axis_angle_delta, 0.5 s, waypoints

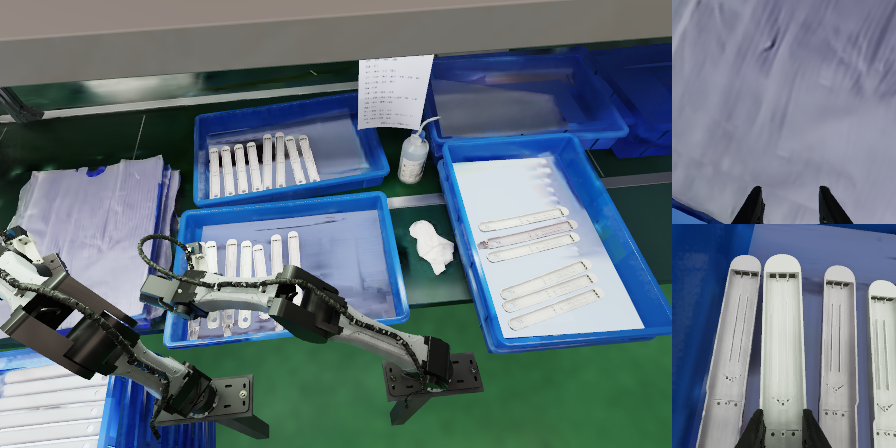R 274 251 44, 66 4 -75, 10 -99 4, 25. L 258 555 165, 43 21 -88, 46 -89 1, 36. Camera -170 -40 939, 54 -4 -84, -10 -100 -2

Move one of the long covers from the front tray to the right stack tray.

right position: -0.1 0.0 2.6; rotation: 1.00 -0.07 0.02 0.8; gripper: 1.4
left position: 0.0 0.0 0.0; rotation: 0.76 -0.41 -0.51 0.1; gripper: 3.5
